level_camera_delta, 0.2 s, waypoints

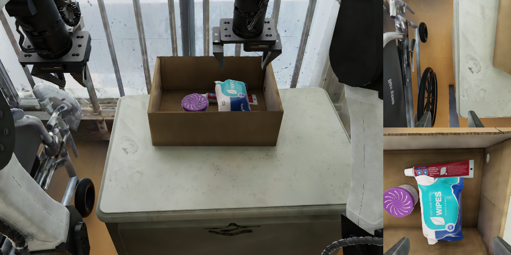R 98 392 579, 1 99 17, 100 0 -2, 83. L -223 355 480, 0 97 26, 100 0 -1, 37. Camera 550, -2 71 71, 100 2 0

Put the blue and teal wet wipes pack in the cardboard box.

R516471484499500499501 L500500500500500500501
